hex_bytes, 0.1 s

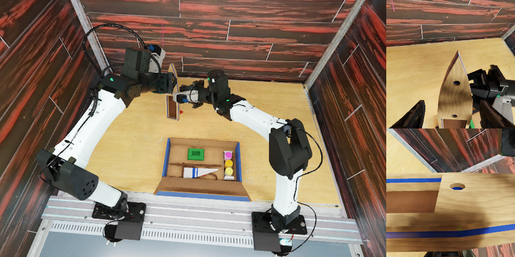R -42 627 594, -83 29 48, 2 -84 54, 20. L -90 535 559, 42 57 70, 91 -23 -36, 65. Camera 883, 1 84 55, 100 -1 0

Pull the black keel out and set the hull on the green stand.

800800800800800800EE98027FF8077F3803801474
